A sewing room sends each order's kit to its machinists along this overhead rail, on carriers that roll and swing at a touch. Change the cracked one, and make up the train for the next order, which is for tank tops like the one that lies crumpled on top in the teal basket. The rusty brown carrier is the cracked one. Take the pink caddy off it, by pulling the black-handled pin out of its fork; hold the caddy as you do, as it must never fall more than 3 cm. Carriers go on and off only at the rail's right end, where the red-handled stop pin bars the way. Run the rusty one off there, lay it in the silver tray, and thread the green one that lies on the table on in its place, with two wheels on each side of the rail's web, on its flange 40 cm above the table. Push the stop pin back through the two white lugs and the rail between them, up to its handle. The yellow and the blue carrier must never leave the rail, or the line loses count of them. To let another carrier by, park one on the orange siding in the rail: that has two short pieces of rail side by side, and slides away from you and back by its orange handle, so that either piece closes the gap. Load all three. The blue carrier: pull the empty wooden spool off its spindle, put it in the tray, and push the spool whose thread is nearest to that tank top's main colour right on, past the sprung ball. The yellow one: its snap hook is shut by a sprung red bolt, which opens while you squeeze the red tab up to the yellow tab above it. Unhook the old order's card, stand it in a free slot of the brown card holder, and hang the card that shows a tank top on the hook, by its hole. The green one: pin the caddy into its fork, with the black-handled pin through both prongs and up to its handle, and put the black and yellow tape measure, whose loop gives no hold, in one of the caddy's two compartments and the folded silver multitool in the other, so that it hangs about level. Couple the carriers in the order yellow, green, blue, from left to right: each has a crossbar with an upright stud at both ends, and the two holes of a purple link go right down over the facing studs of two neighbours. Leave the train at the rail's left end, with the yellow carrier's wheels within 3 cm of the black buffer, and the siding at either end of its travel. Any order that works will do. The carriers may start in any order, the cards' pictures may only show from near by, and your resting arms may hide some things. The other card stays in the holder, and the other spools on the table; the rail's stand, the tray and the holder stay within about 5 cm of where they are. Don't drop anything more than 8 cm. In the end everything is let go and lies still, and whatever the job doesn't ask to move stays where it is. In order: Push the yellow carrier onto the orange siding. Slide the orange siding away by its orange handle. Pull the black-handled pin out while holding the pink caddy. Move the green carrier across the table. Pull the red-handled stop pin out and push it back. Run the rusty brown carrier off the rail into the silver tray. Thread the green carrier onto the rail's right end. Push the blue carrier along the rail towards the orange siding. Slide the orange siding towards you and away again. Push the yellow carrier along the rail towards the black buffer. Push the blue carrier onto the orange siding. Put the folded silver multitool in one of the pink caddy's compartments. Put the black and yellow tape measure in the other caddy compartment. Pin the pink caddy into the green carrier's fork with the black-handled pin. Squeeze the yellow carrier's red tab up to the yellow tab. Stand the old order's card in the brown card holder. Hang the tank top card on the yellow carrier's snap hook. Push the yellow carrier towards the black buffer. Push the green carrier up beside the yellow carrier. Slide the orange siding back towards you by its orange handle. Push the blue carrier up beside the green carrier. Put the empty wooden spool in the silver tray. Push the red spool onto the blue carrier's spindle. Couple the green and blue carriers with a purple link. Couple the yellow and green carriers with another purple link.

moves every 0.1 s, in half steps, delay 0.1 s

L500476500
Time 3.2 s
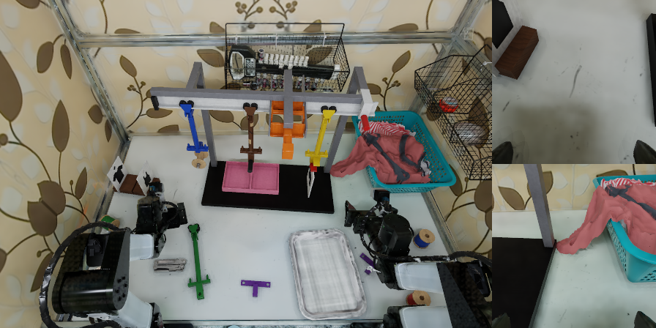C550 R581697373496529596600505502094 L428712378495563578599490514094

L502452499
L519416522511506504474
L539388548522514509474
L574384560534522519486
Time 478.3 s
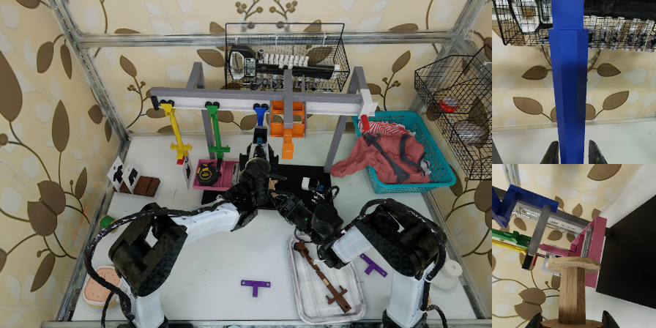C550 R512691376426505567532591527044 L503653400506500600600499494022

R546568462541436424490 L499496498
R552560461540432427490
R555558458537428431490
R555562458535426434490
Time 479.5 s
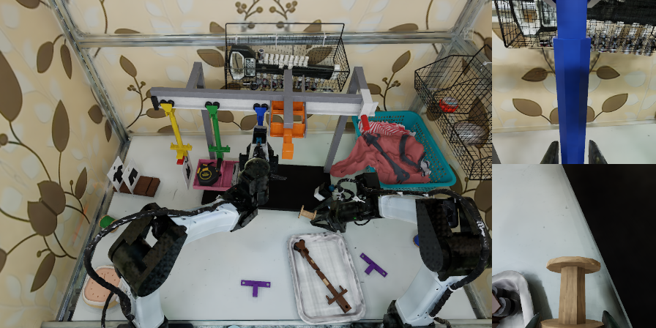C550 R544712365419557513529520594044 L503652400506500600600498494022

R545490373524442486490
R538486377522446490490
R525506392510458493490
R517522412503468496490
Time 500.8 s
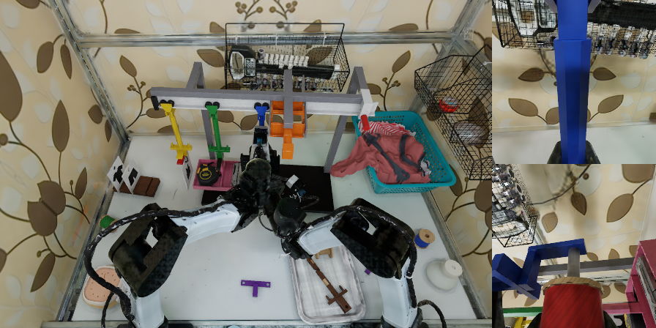C550 R500675389466488593477597505042 L505652399507499600600495493014

R547506528496522500490 L534524465493512512490
R547506528496522500490 L534524465493512512490
R547506528496522500490 L534524465494510514490
R546506526496522500490 L533524466494510514490
R545506525496522500490 L533524466494510514490
R545506525496522500490 L534524465494510514490
R545506525496520500490 L534524465494510514490
R544506527497520499490 L531524467494510514490
R541506529497520499490 L526522472494510514490
R536506533497516499490 L524522475494508514490
R533506540499514498490 L520520477495506512490
R529506546499512498490 L515518481495506512490
R524504550499510498490 L514516482496504511490
R523506547499510498490 L514516484496504511490
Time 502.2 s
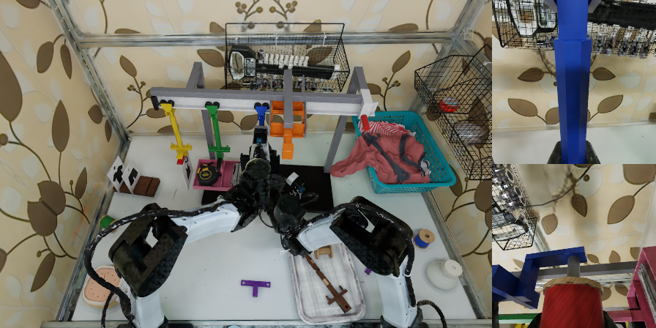C550 R501675393466487593477597505042 L505652399508499600600496492014

R521506543499508498490 L513514485495504509490
R522506540499508498490 L513514485495504509490
R524506540499510498490 L514516482495504509490
R522506536497508499490 L512514483495504509490
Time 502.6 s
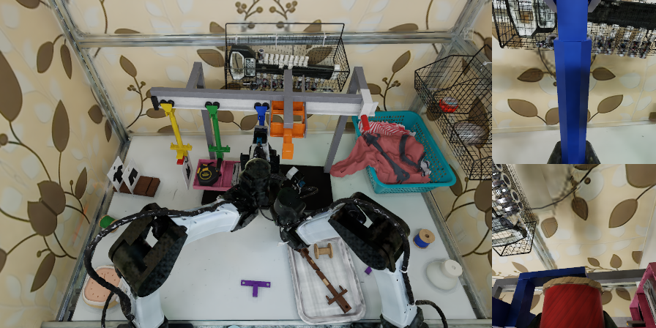C550 R501675398466487593477597506042 L505652400508499600600496492014

R522506532497508499490 L512514483495504509490
R520506528496508497490 L512514483495504509490
R523506529497510499490 L514516482495504509490
R524506526497510499490 L515516481495504509490
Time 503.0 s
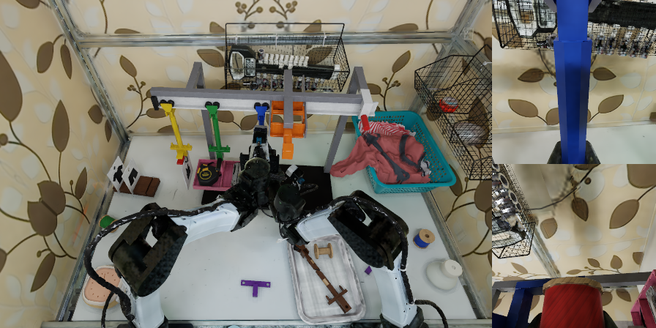C550 R500675399465487593477597505042 L504652400508499600600496492014

R526506525497510499490 L515514481495504507490
R526506525497510499490 L517514481495504507490
R527506524497510499490 L517516481495504507490
R527506524497512499490 L517516481495504507490
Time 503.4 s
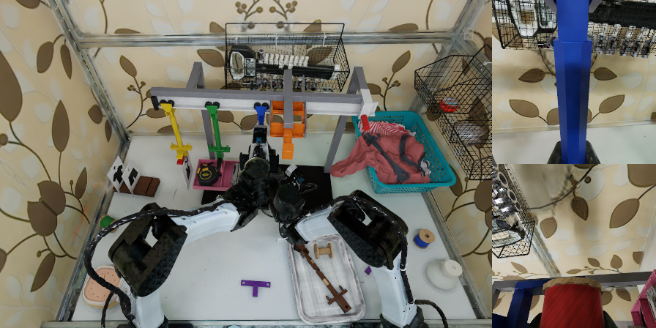C550 R500675399465486593477597505042 L504652400507499600600497493014

R527506524497512499490 L517514481495504507490
R527506524497512499490 L517514481495504507490
R527506524497512499490 L517514481495504507490
R523506520497510499490 L515514481496504506490
R517506516497508499490 L514514484496504506490
R508506507497504499490 L510512488496502506490
R500506500499500498490 L505510491
R493504495499498498490 L500506496498500505490
R487504491499496498490 L496504500499498503490
R486504489499496498520 L494504501
R485504487499494498520 L494504501
R486504489499494498518 L494504501
R485502487 L496504500
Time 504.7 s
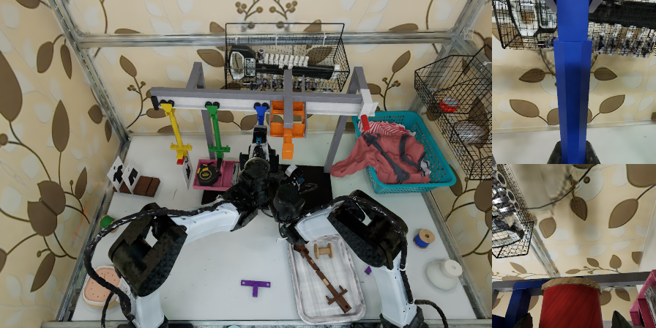C550 R500676399465487593477597505060 L504652400507499600600497493014

R485502487 L497504499499498503514
R485502487 L499504498499498503506
R486502489 L497504499499498503505
R488500490 L496506500
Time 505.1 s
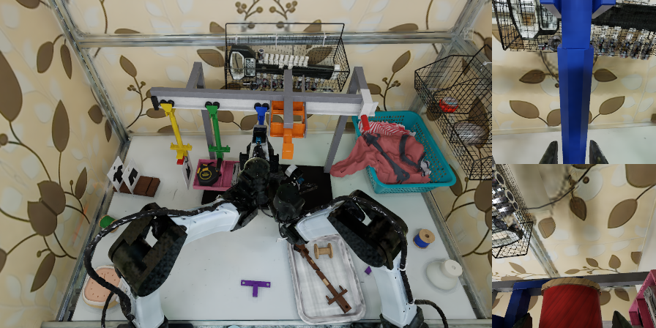C550 R500676400465487593478597505060 L504651400507498600600496493020

R491500491 L498508501
R492498493 L500508500
R492498493 L498508501
R494500492 L500508500
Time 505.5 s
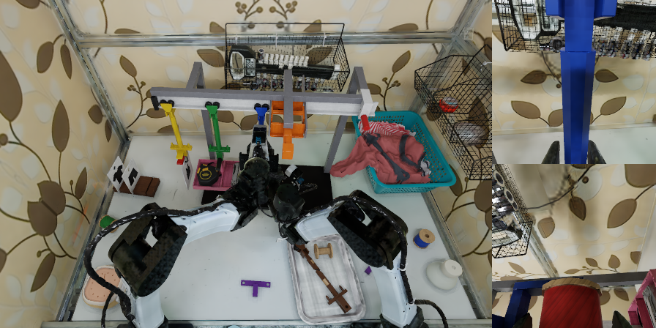C550 R500676399465488593478597505060 L503651400506498600600497494020

R495500494 L500508500
R498500496 L500508500
L500506500
L500504500
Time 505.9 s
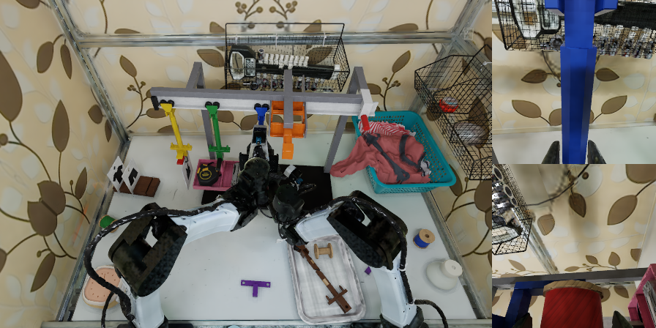C550 R499676399463487592477597505060 L503651400506499600600497494020

hold
hold
hold
hold
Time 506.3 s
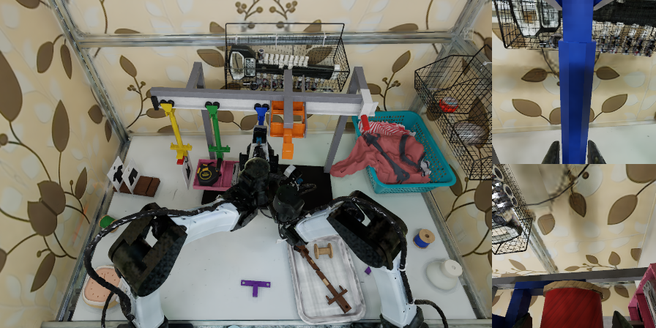C550 R499676398463487592477597505060 L503652400506500600600498494020

R505500496 L500500500500502500540
R509498491500502500500 L500500500500502500540
R513500485 L502500499500502500530
R514494482501504502500 L504500498500502500509
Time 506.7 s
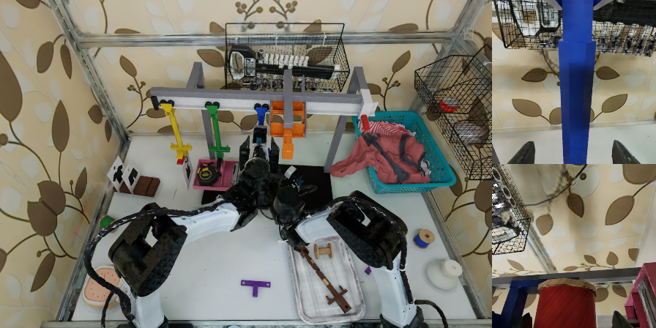C550 R500678397463488592478597504060 L503652400506500600600498494063

R515490475 L502502490500502500505
R516492470 L503502483
R519494462 L500500473
R521494461 L499488467
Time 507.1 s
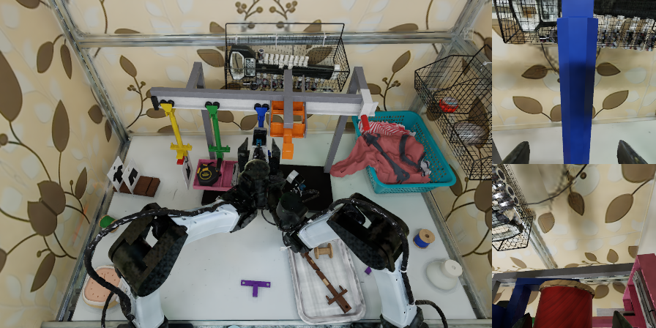C550 R502677393463486592477597505060 L503655399507502600600500493068

R533498440499506494500 L496478460505500496500
R545502423499506489500 L492470457506498495500
R573488427502514468500 L488472444506496495500
R596472446506522448500 L485478432506496495500
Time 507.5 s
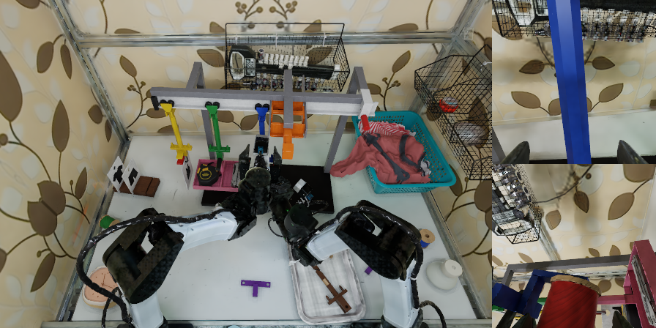C550 R507677381462488592480598505060 L504656392508503600600501492068

R616442464511530432500 L484492408497496495483
R625420468517532425500 L482502395492496493483
R634418473518534418500 L482538386474494497490
R637432471514536411500 L482580384458494500500
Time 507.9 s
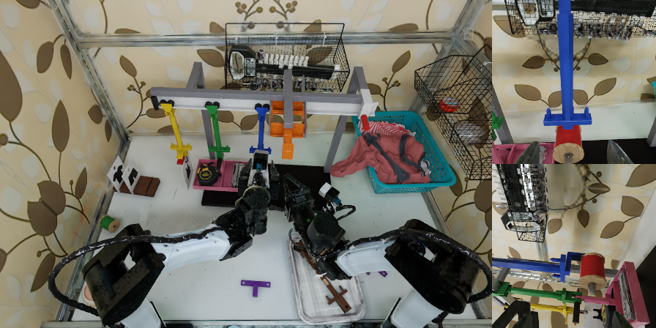C550 R526664373471488595510598515060 L504656376511506599599499489051

R634456468507536401500 L480606381444492505500
R631470467503536396500 L474624373438490506500
R631476467499536394500 L468636366434488510500
R628478467499536392500 L462636363432486511500
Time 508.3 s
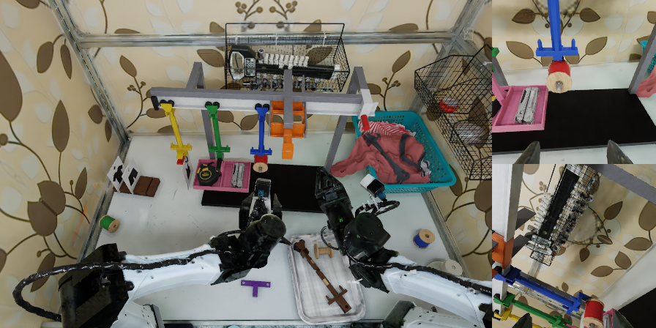C550 R548649367483486598549585521060 L505672355513534593599498487051

R626480466497536393500 L458626363434484510500
R623480465495534394500 L459620362435484507500
R618474465493532394500 L460624359433484508500
R615462462496530395500 L461626356432486511500
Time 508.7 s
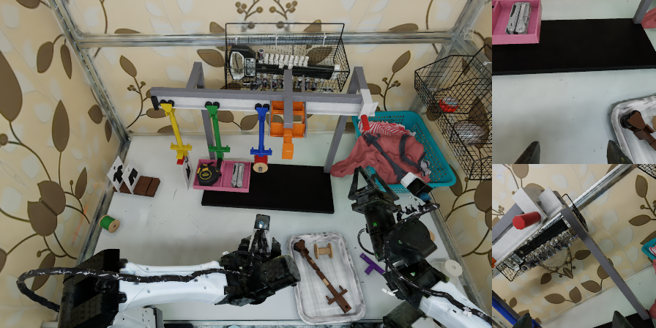C550 R571641360500485599584553509060 L503691333510562577599498488051

R598454464497522408500 L465612368438486510500
R580460468496516415500 L470598379444486507500
R547474477493506435500 L473576408457486508500
R524476481496500451500 L473560431466488508500
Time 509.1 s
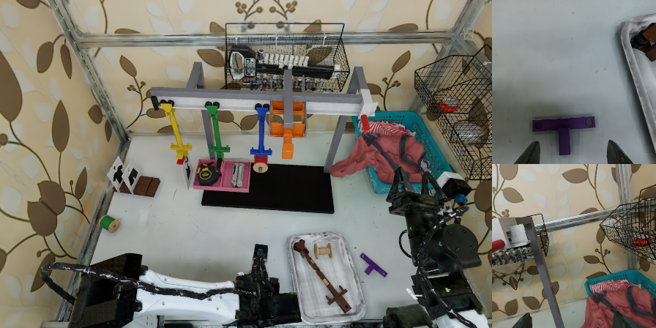C550 R591633355512482598598515491060 L502706314508582557599496491051

R497482486497492470500 L472538460479490508500
R490484489500492482500 L474522479488492508500
R490482489502494490500 L478514491495494509500
R497478488504498494500 L480510496498496510500
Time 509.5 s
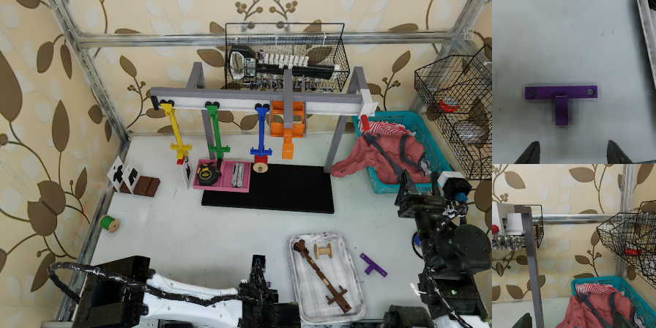C550 R590634355505484598600503495060 L501710309507587549600495494051

R501478488 L479508497501496511500
R503478488 L479508499501498511500
R504480489 L482506500500498509500
R504488494 L487502502501498506500
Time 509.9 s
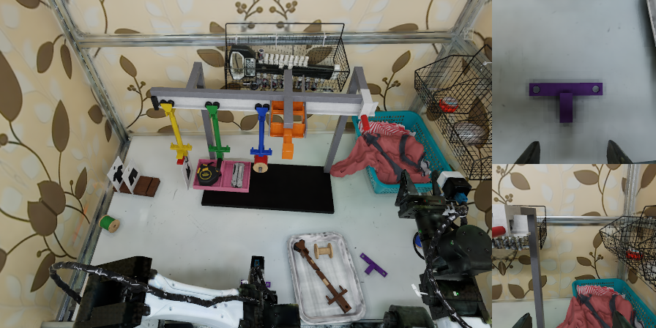C550 R589631354504482598600501496060 L499711308504587549600498495051

R504498498 L492502502
hold
hold
hold
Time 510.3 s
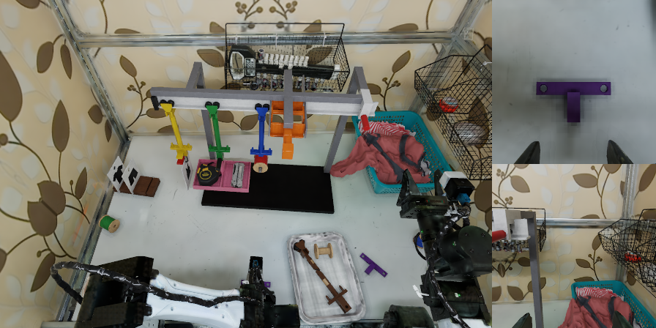C550 R590631353505482598600501495060 L498711308502587549600500496051

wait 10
L503502505
L504504509
L504512513
L503518516
L502528521
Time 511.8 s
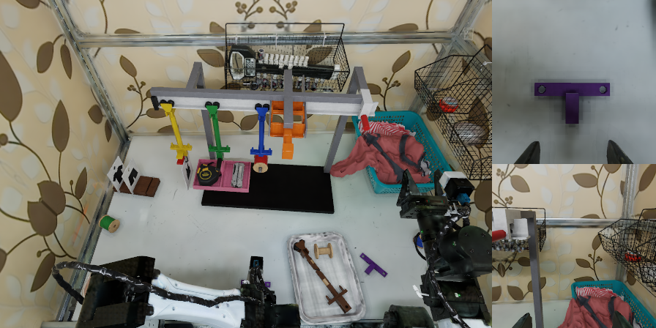C550 R590631353505482598600501495060 L499712309502587549600500496051

L502532523
L508534525
L510534524
L513530523502504495500
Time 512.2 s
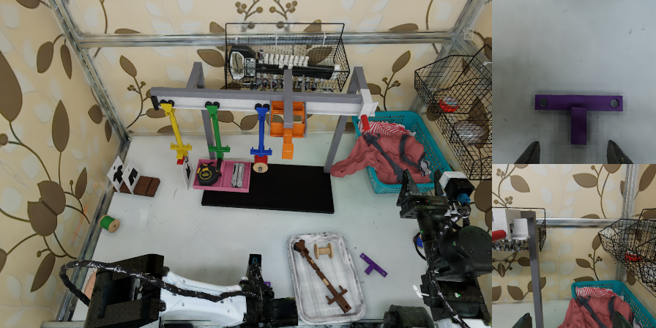C550 R590631353505482598600501495060 L497718313500587549600501497051

L511526519502504495500
L511518514
L510512511
L508508507
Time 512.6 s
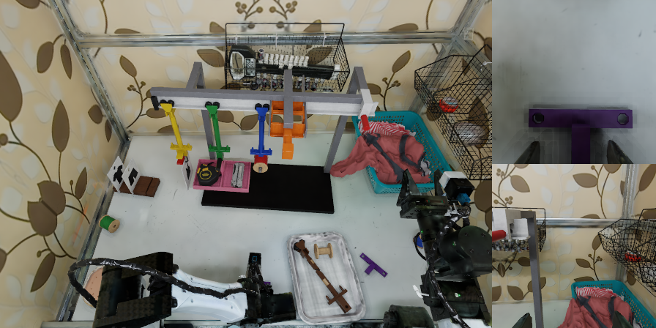C550 R590631353505482598600501495060 L498721315502587549600500496051

L506504504
L504504503
L504502503
L502502504
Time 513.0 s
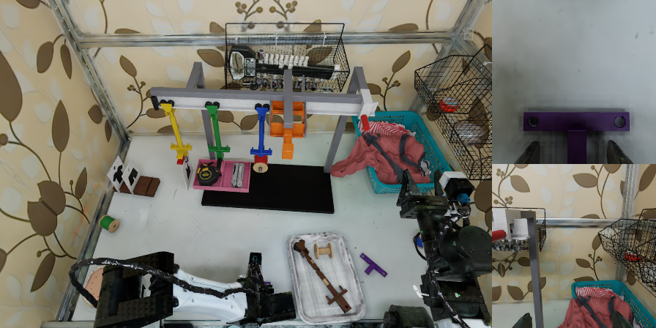C550 R590631353505482598600501495060 L498721315503587549600499496051

hold
hold
L500502500498500501460
L500500500498500501460
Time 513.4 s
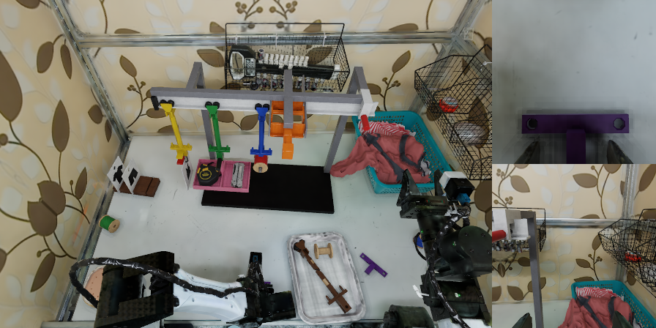C550 R590631353505482598600501495060 L498722316503587550600499495033

L500500500500500500468
L502500499500500500487
L501500497500500500487
L502500499500500500488
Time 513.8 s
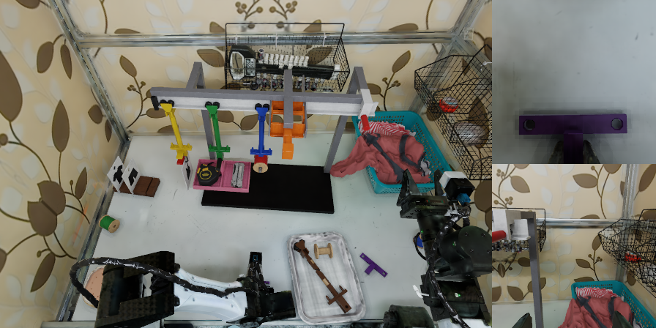C550 R590631353505482598600501495060 L498722316503587550600500495014

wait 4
L501484497
L501468497
L498446514
L495428531501496497490
L483436570500492496490
L468456604500490496490
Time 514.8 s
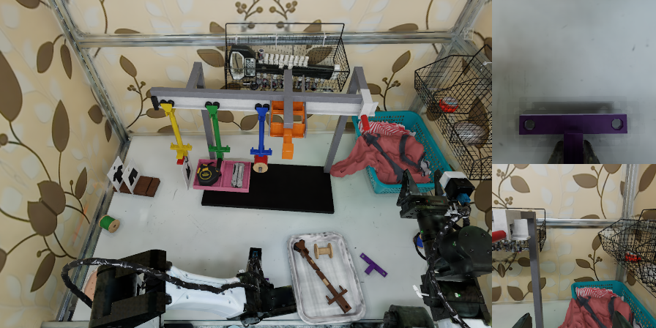C550 R590631353505482598600501495060 L497715320501586550600500498014

L463480611499492498490
L472490598499500498490
L494504565500506496490
L509518540499510494490
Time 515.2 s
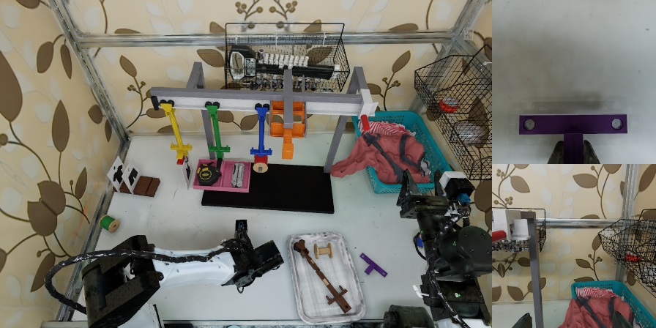C550 R590631353505482598600501495060 L488714338494587550600503508014

L515536517499510494490
L514546506499508494490
L512536503500506491490
L516520506502504490490
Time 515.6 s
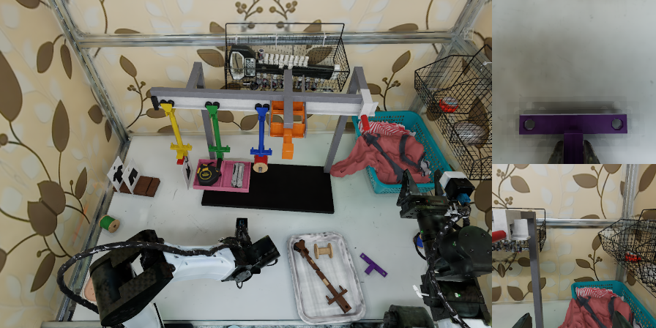C550 R590631353505482598600501495060 L488721339494587549600505504014

L520504508501502488490
L513502505500502491490
L510500502499502494490
L507500501
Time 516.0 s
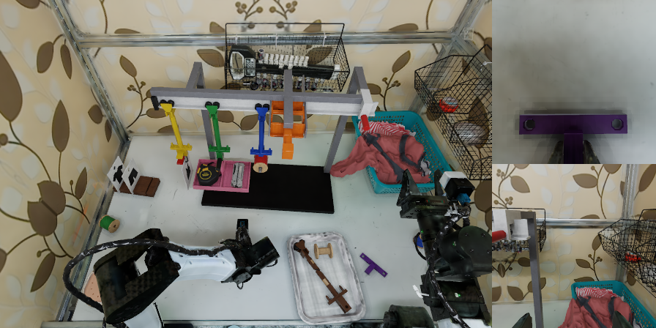C550 R590631353505482598600501495060 L489721340497587550600502504014

L507500501
L507500501
L506500499
L504500500
hold
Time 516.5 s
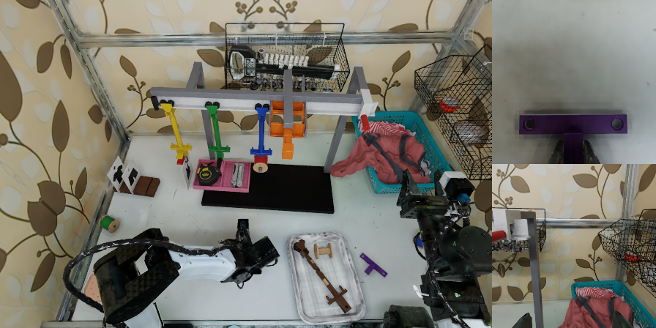C550 R590631353505482598600501495060 L490722340498587550600500503014

hold
hold
L500500500500500500530
L500500500500500500530
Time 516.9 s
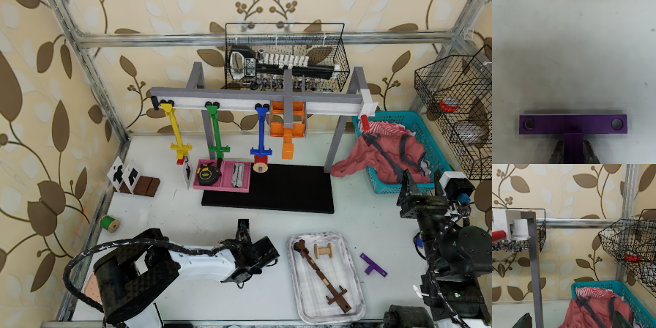C550 R590631353505482598600501495060 L491722340499587550600500503019

L500500500500500500523
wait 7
L500492496
L501484493500498500500
L504472489502498499500
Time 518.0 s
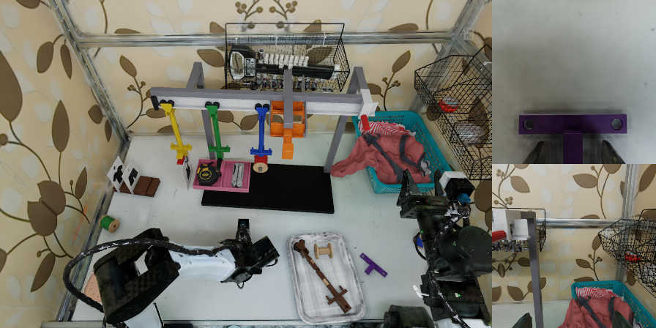C550 R590631353505482598600501495060 L490722340498587549600500503042

L505458488
L508446485507498497500
L509440482511498495500
L505452478523496498508
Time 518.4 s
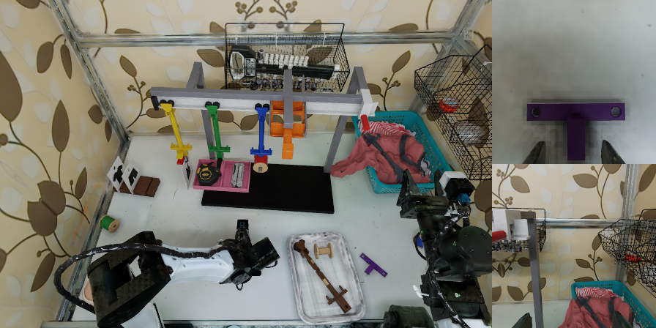C550 R590631353505482598600501495060 L491718337500587549600500502042

L498464477535494499508
L492482475555494502505
L487492477570492502500
L493488490579492497500
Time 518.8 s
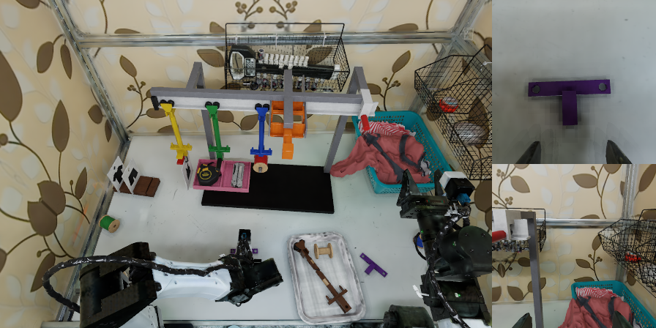C550 R590631353505482598600501495060 L491716330500577564600502498050

L500482500583488493500
L500476509571488490500
L503470510558490487500
L502466513542490486500
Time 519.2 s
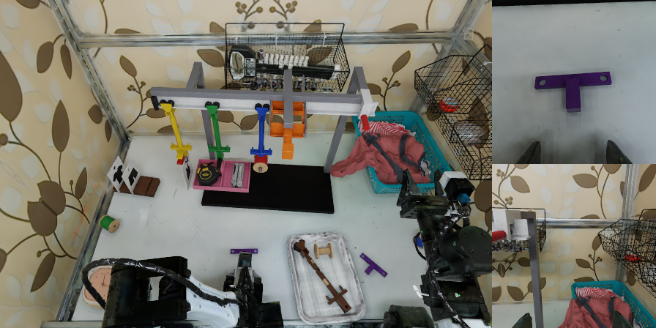C550 R590631353505482598600501495060 L490717328499554584600504499050

L501470511529492490500
L499478507519496493500
L501482506513498496500
L500486504511498499500
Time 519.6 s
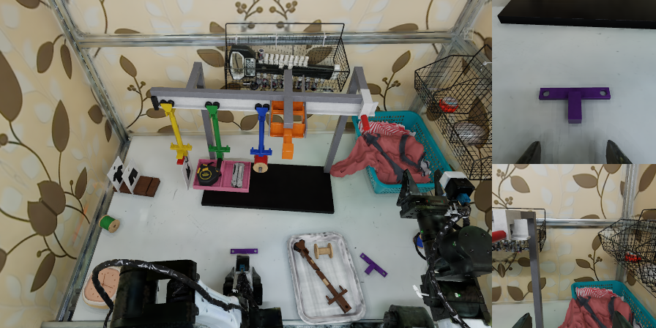C550 R590631353505482598600501495060 L491715329498547588600499503050

L499486503511498499500
L498490501507500501500
L500494500
hold
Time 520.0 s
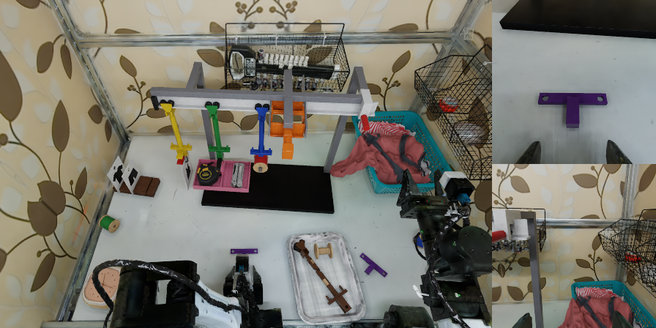C550 R590631353505482598600501495060 L491714329499544590600497503050

hold
hold
hold
hold
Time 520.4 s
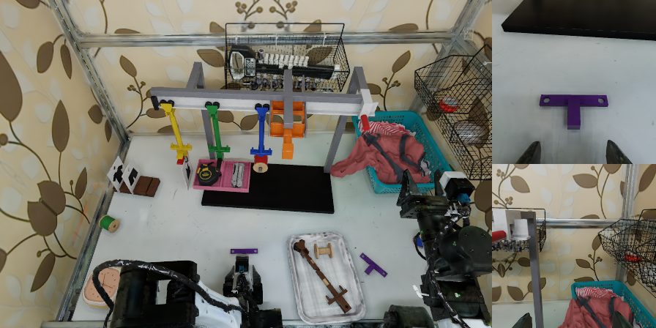C550 R590631353505482598600501495060 L490714329498543590600498503050

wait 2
L500502504
L497504508499500503500
L500508513
L501512515
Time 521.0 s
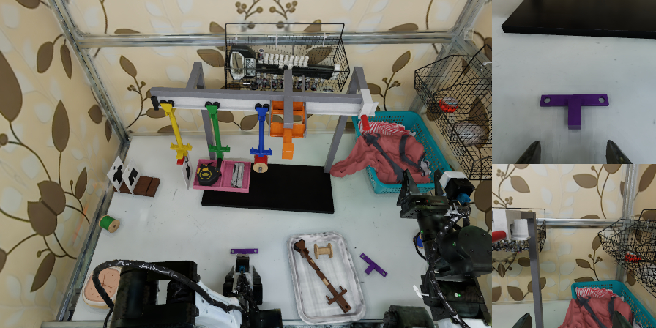C550 R590631353505482598600501495060 L491714329498543590600500502050

L499518521
L496520524497500499500
L497520526
L502520526
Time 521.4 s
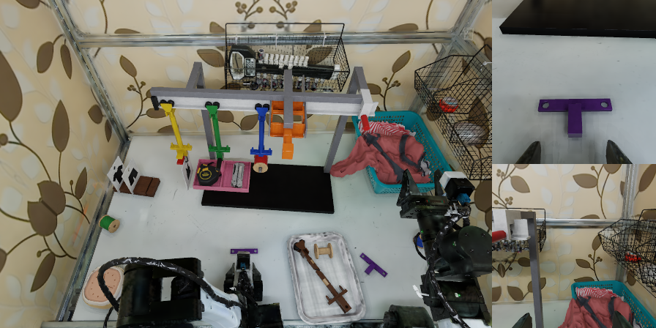C550 R590631353505482598600501495060 L490716333497543590600501503050

L505520524496504495500
L508522525496504495500
L508522525496506495500
L512522525495506494500
